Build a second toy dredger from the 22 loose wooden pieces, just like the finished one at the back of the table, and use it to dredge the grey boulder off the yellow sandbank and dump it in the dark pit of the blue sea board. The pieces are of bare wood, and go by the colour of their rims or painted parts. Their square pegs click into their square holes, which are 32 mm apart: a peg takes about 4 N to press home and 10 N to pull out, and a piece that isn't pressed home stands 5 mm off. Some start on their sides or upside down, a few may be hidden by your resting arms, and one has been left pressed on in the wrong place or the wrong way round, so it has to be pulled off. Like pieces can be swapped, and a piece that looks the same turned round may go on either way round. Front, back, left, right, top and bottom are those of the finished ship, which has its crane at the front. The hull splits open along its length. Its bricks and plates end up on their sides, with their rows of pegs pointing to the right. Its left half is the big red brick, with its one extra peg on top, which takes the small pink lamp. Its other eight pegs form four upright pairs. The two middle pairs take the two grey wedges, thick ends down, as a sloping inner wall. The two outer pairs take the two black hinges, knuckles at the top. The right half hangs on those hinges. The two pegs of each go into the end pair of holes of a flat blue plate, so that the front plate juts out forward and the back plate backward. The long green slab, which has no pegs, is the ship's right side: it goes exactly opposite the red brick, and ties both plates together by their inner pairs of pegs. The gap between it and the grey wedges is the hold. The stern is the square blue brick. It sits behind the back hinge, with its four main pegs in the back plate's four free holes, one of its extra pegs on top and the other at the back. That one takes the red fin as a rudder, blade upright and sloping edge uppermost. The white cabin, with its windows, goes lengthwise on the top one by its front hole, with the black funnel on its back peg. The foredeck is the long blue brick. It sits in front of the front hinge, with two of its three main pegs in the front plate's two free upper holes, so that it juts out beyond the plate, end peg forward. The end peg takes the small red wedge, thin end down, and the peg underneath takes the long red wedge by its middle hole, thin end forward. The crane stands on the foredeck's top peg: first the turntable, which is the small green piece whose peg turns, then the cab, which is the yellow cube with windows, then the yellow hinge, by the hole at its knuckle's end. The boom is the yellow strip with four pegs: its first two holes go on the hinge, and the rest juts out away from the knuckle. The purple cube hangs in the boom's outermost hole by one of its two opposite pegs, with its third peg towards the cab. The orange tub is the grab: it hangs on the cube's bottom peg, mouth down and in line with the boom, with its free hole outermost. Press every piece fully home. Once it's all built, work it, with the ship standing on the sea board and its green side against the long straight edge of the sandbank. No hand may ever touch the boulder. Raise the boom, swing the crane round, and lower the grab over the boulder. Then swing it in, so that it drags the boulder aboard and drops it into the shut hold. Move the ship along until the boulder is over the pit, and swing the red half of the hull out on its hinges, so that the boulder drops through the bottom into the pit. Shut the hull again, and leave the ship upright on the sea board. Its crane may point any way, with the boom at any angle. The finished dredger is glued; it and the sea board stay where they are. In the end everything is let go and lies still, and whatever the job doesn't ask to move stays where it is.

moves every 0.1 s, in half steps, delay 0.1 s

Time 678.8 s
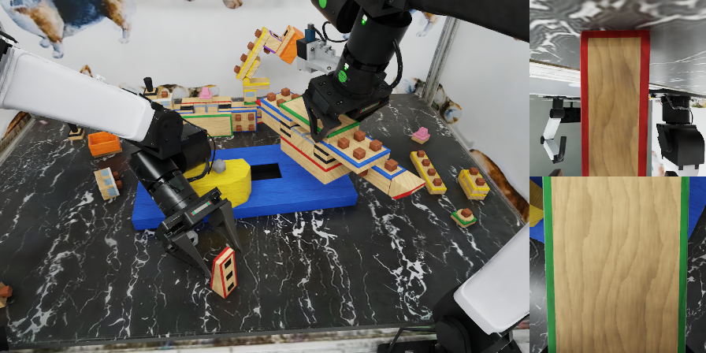C541 R526577365486596526584497554064 L486608324561554442568502573056

hold
L500498500501500501460
L500498500501500501460
L500500500500500500462
L499500501500500500468
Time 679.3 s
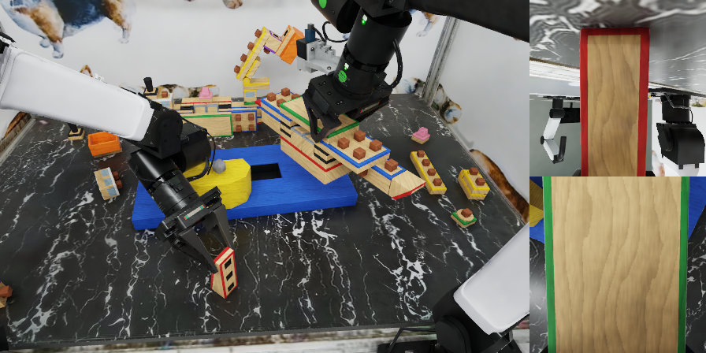C541 R526577365486596526584497554064 L486608324561554443568501574033

L499500501500500500468
L499500501500500500468
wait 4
L500488500
L500476500
L500458500
L501440501
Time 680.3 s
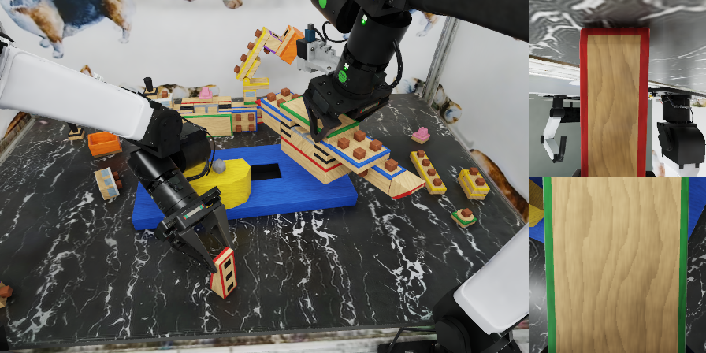C541 R526577365486596526584497554064 L486606324561554442568502574033

L502418507513504504490
L500406511523508508490
L496426513534510514490
L489454509541510520490
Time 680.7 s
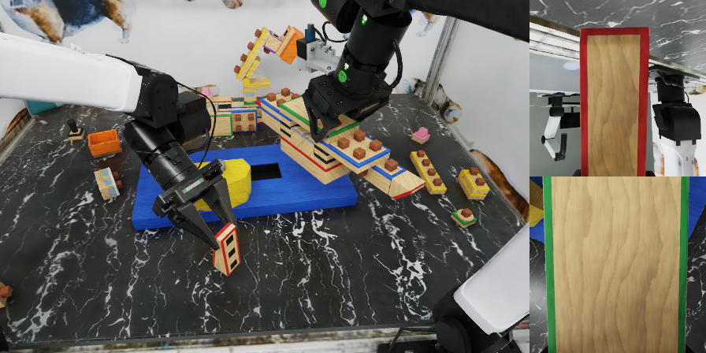C541 R526577365486596526584497554064 L488591327561561449570490571033

L482486510544508523490
L482500519549506525490
L486502534554502522490
L492500545558500517490
